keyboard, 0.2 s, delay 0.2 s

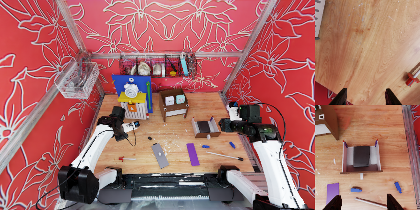R 368 594 384, -1 77 64, 100 0 1, 59. L -222 707 387, -4 95 30, 38 29 -88, 49. Camera 862, -1 75 66, 100 1 0

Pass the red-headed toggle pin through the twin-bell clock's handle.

L> a3 f12 s19 k3 e5 j1 x4
